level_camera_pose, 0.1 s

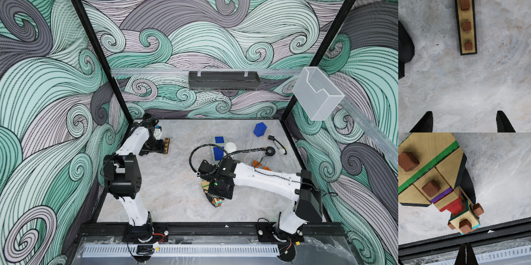R 95 750 265, 0 100 0, 96 0 -27, 0. L -228 753 513, 4 98 17, 100 -2 -8, 66. Camera 869, 0 75 66, 100 0 0
R524688316500600500596500473000 L443688378504598517600498492066

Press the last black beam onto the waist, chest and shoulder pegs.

L444691386502599516600499495056
